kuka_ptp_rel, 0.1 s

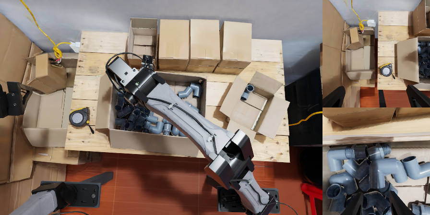R joints 50 135 126 -69 10 55, 346 63 70, 24 5 -97, -10 -99 -8, 41. L joints 11 76 100 -83 6 10, 280 352 301, 50 0 -86, 0 -100 0, 92. Camera 154 -2 753, 21 0 -98, 3 -100 0

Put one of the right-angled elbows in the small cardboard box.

R: PTP_REL {A1 -0.02, A2 -0.02, A3 -0.09, A4 0.00, A5 0.00, A6 -0.02}
R: GRIP(39.5)
